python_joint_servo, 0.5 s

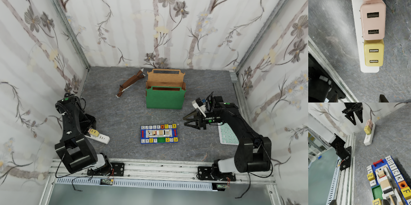R joints 5 84 57 -66 -78 -61, 217 -118 210, -10 97 -20, 84 -2 -53, 46. L joints 27 81 67 -85 4 -40, 170 385 133, -14 -12 -98, 92 -39 -8, 44. Camera -122 33 974, 50 2 -86, 4 -100 0
right.servo_j([0.091, 1.467, 1.001, -1.158, -1.368, -1.059])
right.gripper.move(0.046)
left.servo_j([0.473, 1.414, 1.168, -1.480, 0.066, -0.693])
left.gripper.move(0.044)

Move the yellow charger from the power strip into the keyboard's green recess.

right.servo_j([0.078, 1.461, 0.983, -1.181, -1.405, -1.049])
left.servo_j([0.495, 1.389, 1.093, -1.312, 0.085, -0.764])
